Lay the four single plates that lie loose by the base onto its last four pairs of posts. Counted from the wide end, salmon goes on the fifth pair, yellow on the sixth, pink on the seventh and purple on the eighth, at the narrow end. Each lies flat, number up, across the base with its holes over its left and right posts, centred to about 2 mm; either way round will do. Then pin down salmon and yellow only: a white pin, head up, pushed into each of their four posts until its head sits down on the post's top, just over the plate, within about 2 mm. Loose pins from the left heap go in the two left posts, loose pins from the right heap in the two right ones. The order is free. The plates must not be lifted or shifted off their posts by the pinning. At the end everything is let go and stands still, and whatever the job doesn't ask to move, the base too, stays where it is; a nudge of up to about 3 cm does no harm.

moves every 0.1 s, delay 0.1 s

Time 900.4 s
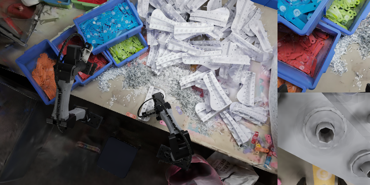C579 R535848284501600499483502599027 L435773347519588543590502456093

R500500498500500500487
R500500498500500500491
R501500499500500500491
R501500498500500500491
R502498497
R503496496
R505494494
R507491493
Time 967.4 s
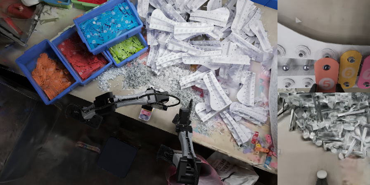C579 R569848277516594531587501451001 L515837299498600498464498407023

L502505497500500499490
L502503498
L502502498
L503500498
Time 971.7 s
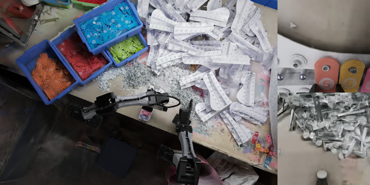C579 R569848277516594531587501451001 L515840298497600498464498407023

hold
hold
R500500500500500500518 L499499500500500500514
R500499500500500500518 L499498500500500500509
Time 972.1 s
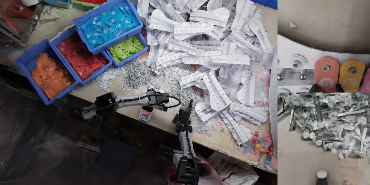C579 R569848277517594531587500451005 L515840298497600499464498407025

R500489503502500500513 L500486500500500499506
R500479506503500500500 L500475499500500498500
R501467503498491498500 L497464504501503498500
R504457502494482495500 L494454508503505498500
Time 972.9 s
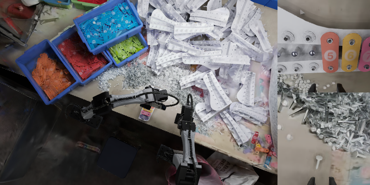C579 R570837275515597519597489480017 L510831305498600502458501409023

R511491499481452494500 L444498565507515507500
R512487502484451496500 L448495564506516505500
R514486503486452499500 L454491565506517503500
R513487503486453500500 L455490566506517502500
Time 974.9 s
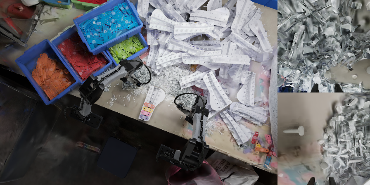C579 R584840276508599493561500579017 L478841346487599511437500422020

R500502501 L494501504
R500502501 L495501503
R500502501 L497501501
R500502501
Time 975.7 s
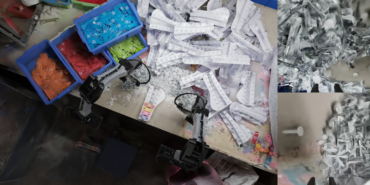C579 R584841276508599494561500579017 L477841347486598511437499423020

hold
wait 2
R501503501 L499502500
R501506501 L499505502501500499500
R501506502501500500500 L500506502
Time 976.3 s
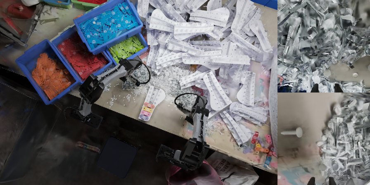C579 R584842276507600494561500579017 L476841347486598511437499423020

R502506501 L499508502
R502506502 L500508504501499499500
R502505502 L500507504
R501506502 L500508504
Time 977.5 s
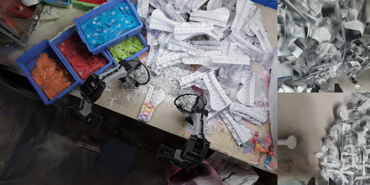C579 R585847276507600494561500579017 L475847347485598510437498422020

L502501503
L502501503
L502501503
L502501503
L502501503
L502501503
L501501502
L501501502
L501498502
L501495502
L501492503
L502490503
L503487504
L504484504
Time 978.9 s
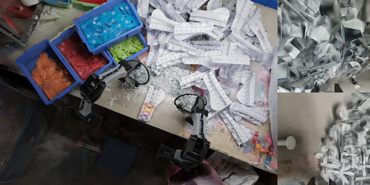C579 R585847276507600494561500579017 L475847347485598510437498422020

L503484503
L502484502501500499500
L501484501
L501488501
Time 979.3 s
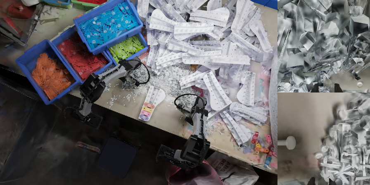C579 R585847276507600494561500579017 L475846347485598511437499422020

L501491501
L501495501
L501498501
L500501500
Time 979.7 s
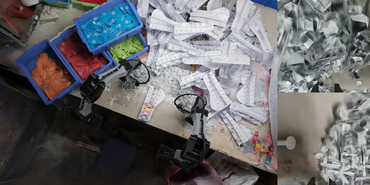C579 R585847276507600494561500579017 L476845348486598511437500422020

L499501499
L499502499
L500501500
L500502500
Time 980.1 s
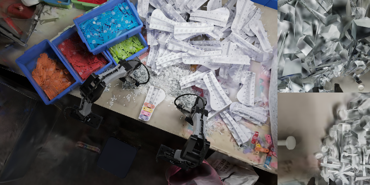C579 R585847276507600494561500579017 L476847348486598511437500422020

L500503500
L499504499499500501500
L498505498
L498505498
L498505498
L498505498
L498505498
L498505498
L498504498
L498505498
L498505498
L497503497499503501494
L497502497500507500494
L495502495499510501500
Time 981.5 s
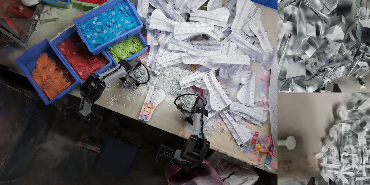C579 R585847276507600494561500579017 L476847348487598513436501424015

L494502493499512501500
L493502491499512501500
L493503490498511502500
L493504490497508502500
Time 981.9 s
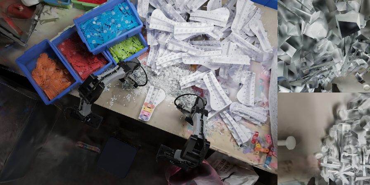C579 R585847276507600494561500579017 L475847348489598516428503431015

L495504491497505502500
L495504491497503502500
L495504491496502502500
L495504491496502502500
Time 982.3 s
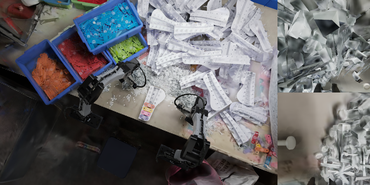C579 R585847276507600494561500579017 L475847348489598517425503433015

L495504490496501502500
L495504490496501502500
L495504490496501502500
L495504490496501502500
L495504490496500502500
L495503490496500502500
L495501491496500501500
L495499490497500501500
L495498490497500502500
L494498490496500502500
L494498489496500502500
L494498489496500502500
L494498489496500502500
L494499489496500502500
L494500489496500502500
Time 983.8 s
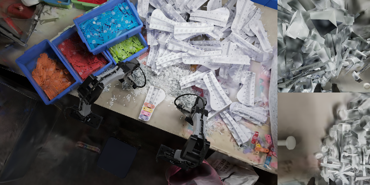C579 R585847276507600494561500579017 L475847348489598517425503434015

L495501491497500501500
L497502492497500501500
L497502492
L500502493
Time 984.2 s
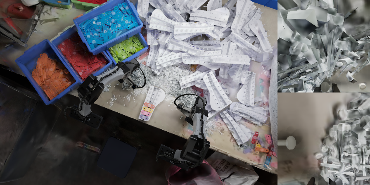C579 R585847276507600494561500579017 L473848347487598515425500434015

L502500496
L503499497
L504498497
L504498497
L503498497
L503498497
L503498497
L503498497
R500499500500500500489 L503498497499500498493
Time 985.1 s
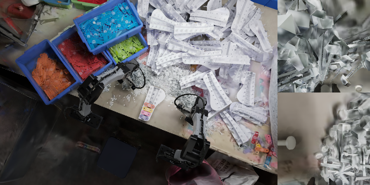C579 R585847276507600494561500579017 L473848347487598515425500434015

R500500500500500500489 L503498497499500498493
R500499500500500500495 L503498498
L503498498
L503498498
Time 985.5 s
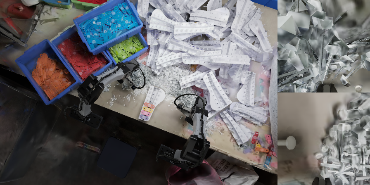C579 R585847276507600494561500579009 L473848347487598515425500434009

L503498498
R500491499 L504489499500500498500
R499483498 L505480499501500497500
R498470502510503502500 L508467500501495487500
R498458508521507504500 L511454503503490477500
R491449517534509508500 L520445501503483465500
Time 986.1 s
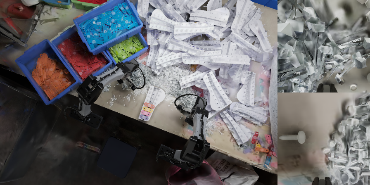C579 R585842275505600499564497577009 L474844345493599512427503432009

R481451521539510513500 L525445496501479459500
R461461528541507521500 L539455482494479453500
R448467537544505527500 L550462472489480449500
R436472540543501532500 L558469463483483448500
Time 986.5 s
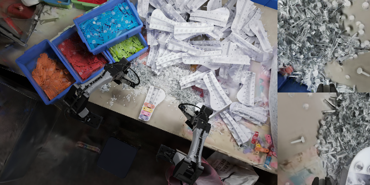C579 R576830278493593535573481566009 L479832338529595510448524418009

R431471543543498534500 L563469460480486448500
R427468544541493535500 L566466459478491449500
R427463544540490535500 L568462457476495450500
R427461540536487535500 L566460456475499454500
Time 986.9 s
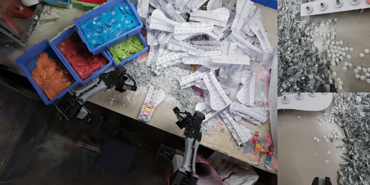C579 R555829286464571561577486562009 L492832322564577494469518406009

R427459537532484534500 L563458455474503457500
R432465530525484531500 L557462456474506465500
R437472525519485529500 L550470458475507471500
R452478519515489521500 L539480468481506479500
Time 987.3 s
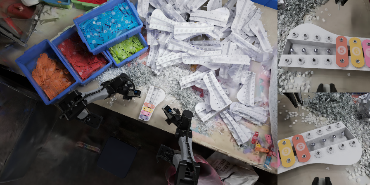C579 R533829292436545562570500571009 L506830306582551473470498405009

R464482516514493515500 L530486476488504484500
R479484512513497509500 L521489489495501487500
R488490508512498506500 L516492495499500489500
R493492506510499503500 L511494499501500491500
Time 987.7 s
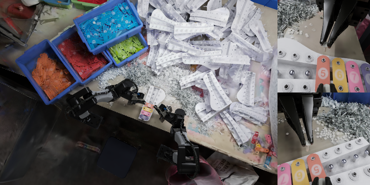C579 R525832294429537560566506575009 L511833299584542464467487407009

R494493504508499502500 L510494501502500492500
R495489504508499501500 L509490501503500493500
R496488504508499501500 L509488501503500493500
R497488504507499501500 L509487501504500493500
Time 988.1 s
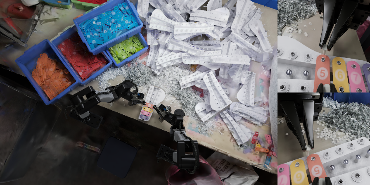C579 R524833294428535560566506575009 L511834298584541464467486407009

R497489503507499501500 L508488502504500493500
R497490503506499501500 L508488502503500494500
R496490503506499501500 L508489502503500494500
R496490503506499501500 L508489502503500494500
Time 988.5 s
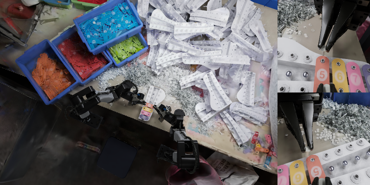C579 R524833295428535560566506575009 L511834298584540464467486407009

R497489503506499501500 L508489502503500494500
R497489503506499501500 L507489502503500494500
R497489503506499501500 L507489502503500494500
R496489502506499501500 L507489502503500494500
R496489502506499501500 L507489502503500494500
R497489502506499501500 L507489502503500495500
R497489503507499501500 L507489502503500495500
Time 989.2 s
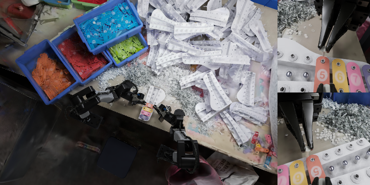C579 R524833295428535560566506575009 L511834298585540464467487407009

R496489503507499501500 L507490502503500495500
R497490502506499501500 L507490502503500495500
R497490502506499501500 L507490502503500495500
R496490502506499500500 L506491502503500495500
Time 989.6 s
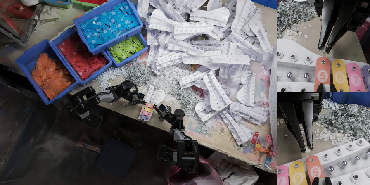C579 R524833295428534561566506575009 L512833298585539464467487407009

R497490502506499500500 L506491502503500495500
R497490502506499500500 L506492502502500496500
R497490502506499500500 L505493501502500497500
R497490502506499501500 L504494501
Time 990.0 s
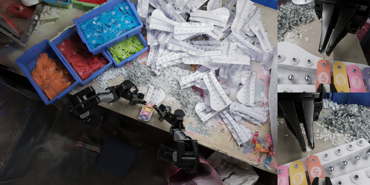C579 R524833295428534561566506575009 L512833298585538465466489407009

R497490502506499501500 L504494501
R497490502506499500500 L504494502
R497491502505499500500 L504494502
R497492502505499500500 L504494502
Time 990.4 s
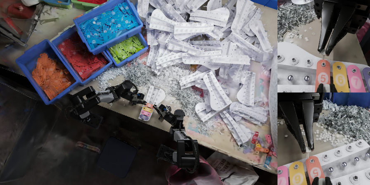C579 R524832295428534561566505575009 L512833298585538464466489407009

R497492502504499500500 L504494502
R496496502504499501500 L503495503510502491500
R495500502505499501500 L503497505519504485500
R495500503504499501500 L502498504518503486500
R496497502505499500500 L501499503513502490500
R497492503505499500500 L502495504509501493500
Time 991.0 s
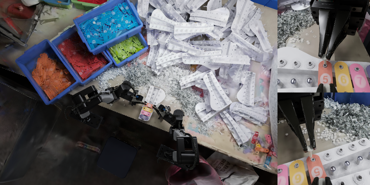C579 R523834295427533560565505576009 L512833298588534466463502407009

R498493503505500500500 L502494504506500495500
R498493503505500500500 L501498503504500497500
R498493503505500500500 L500499502503500498500
R498494503504500500500 L500500502503500499500
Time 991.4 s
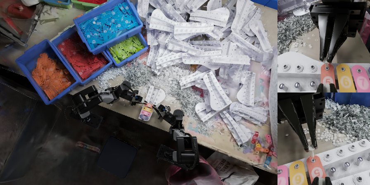C579 R523834295427533560565505576009 L513832299589532466462507408009

R498494502504500500500 L500500502
R499495502503500500500 L500500502
R500496502 L500501503
R500496502 L500500503
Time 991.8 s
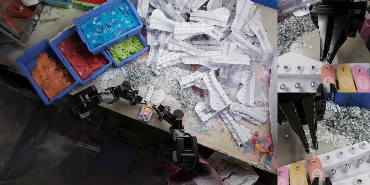C579 R523833295427532561565503576009 L513832299589532466462508408009

R500496502 L500500502
R500496502 L500500502
R500496502 L500501502
R500496502 L500500502
R500496502 L500500503
R500497502 L500501503
R500497502 L500501502
R500497501 L500500502
R500498501 L500500502
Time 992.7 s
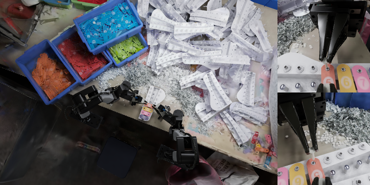C579 R523833295427531561565503576009 L513832299589532466462508408009

R500498501 L500501503
R500498501 L500500502
R500498501 L500500502
R500498501 L500500502
L500501503
L500500503
L500500502
R500501500
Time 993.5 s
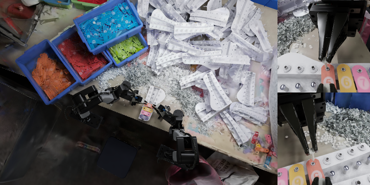C579 R523832295427531561565502576009 L513832299589532466462508408009

R500502500499500500500
R500504500 L500500502
R500506499497500500500 L500501502
R500508499497500500500
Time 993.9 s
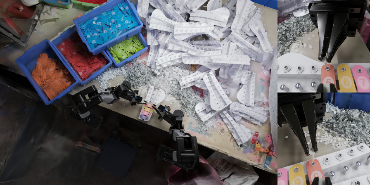C579 R523833295427531561565502576009 L513832299589532466462509408009

R500507499497500500500
R500507499
R500504500
R500506500 L500502501
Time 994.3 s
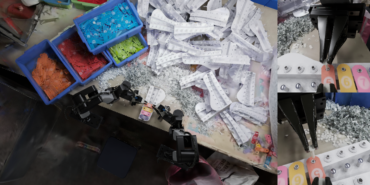C579 R523834295427532560565504576009 L513832299589532466462509408009

R500507500 L499504500
R500509500 L499505500
R500508500 L499506499
R500508500 L499505500
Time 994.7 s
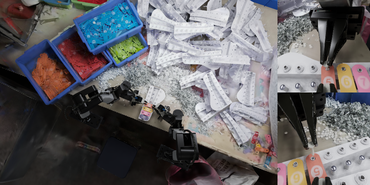C579 R523837295427533560565505576009 L513832299588532466462508408009

R500507500 L499503500
R500505500
R500502500
hold
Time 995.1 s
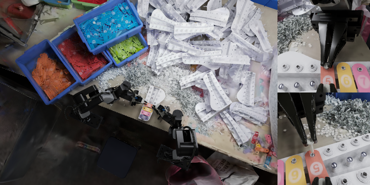C579 R523838295427533560565504576009 L513833299588532466462509408009

hold
hold
hold
hold
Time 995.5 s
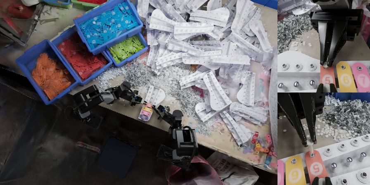C579 R523838295427533560565504576009 L513833299589532467462509408009

hold
hold
hold
R500501500499500500510 L499502500
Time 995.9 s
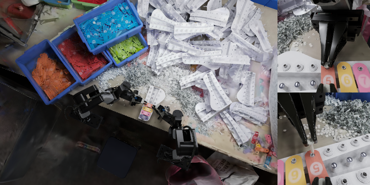C579 R523838295427533560565504576009 L513833299589532467462509408009

R500500500499500500510 L499504500499500501500
R500498500499500500507 L499505499
R500496500 L500505499499500502500
R500494500 L500505499
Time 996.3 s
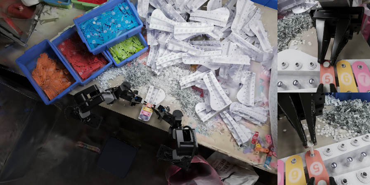C579 R523838295427533560565504576018 L512835299588533467462508408009

R500492500 L500505500499500502500
R500493501 L499504500
R500494501 L500502500
R500496501 L500503500
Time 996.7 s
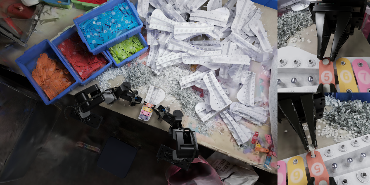C579 R523838294427533560565505576018 L512836299588534467462507408009

R500495502 L500506499
R500495502 L500508500
R500494502 L501507500
R500494502 L501506500
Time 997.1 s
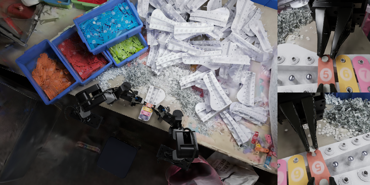C579 R523838294427534559565506576018 L512838299588535466462506408009

R500494502 L501505499
R500494502 L501503500
R500494502
R500494502 L500502500
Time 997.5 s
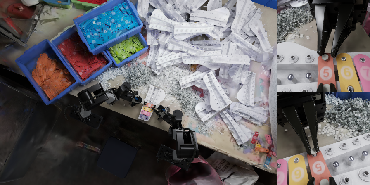C579 R523838294427534560565506576018 L513839299588534467462508408009

R500495502 L499502499
R500497502 L499502499
R500498502 L499502499
R500499502 L499502499
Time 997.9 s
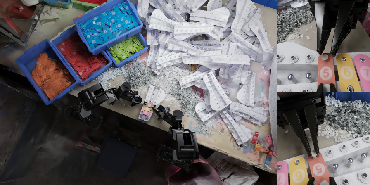C579 R523837294427533560565505576018 L512839299588534467462508408009

R500498502 L499502499
R500498502 L499502499
R500498502 L499502499
R500498502 L499502500
R500498502 L499502499
R500498502
R500498502 L499502499
R500498502
R500498502
R500498502 L499502499
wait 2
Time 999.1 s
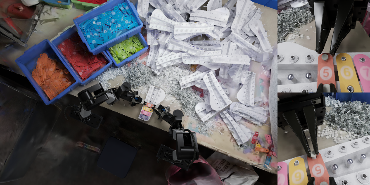C579 R523836295427533560565505576018 L512839299588534467462508408009

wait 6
L500500500
hold
hold
hold
R500490503501500500500 L500499500500500500510
R500480505503500500500 L500499500500500500510
R506480496488506499500 L502489501501500499507
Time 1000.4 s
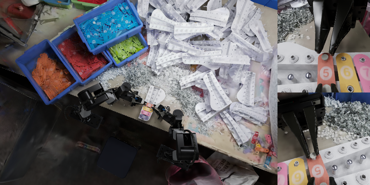C579 R523834296427532561565503576018 L512839299588534467462508408018

R512489484471512499500 L504478503501500498500
R521502476458520498500 L493478502496494512500
R528518472450525497500 L483478503492488524500
R537533471444530496500 L473479511492481532500
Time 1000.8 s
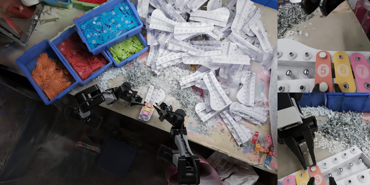C579 R526821294435542563574515566018 L509836298585542469465501406018

R543537470443534495500 L465487519492476537500
R547532470445535493500 L455502527492473543500
R549526470449535492500 L448509532493471546500
R548522471452533491500 L445507537495472546500
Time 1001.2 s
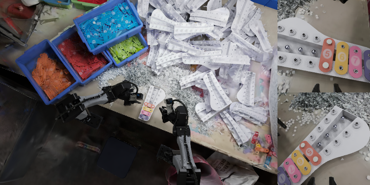C579 R538825290456572553590535527018 L500832304570570483489488401018

R548522470454532490500 L444502540497473545500
R547522469455530489500 L445498540498477543500
R547519469458528488500 L445499539498479542500
R547517471461526488500 L445502538498482540500
